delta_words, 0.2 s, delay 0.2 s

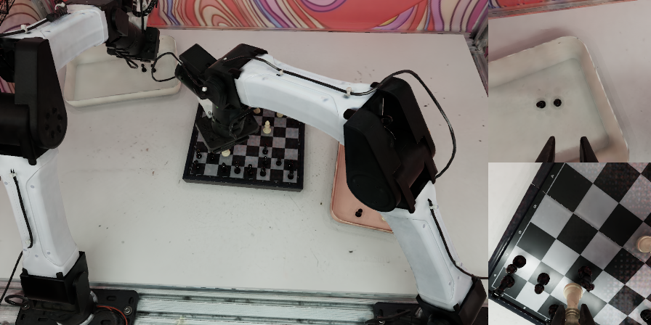R -47 642 445, -11 98 17, 88 1 47, 12. L -227 602 678, 8 81 58, 99 2 -17, 17. Camera 708, -1 85 53, 100 1 0

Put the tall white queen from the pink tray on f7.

R down 1 near 7 tipnear 1 tipright 1 close 7 L left 25 down 19 away 29 tipnear 2 cw 3 close 1
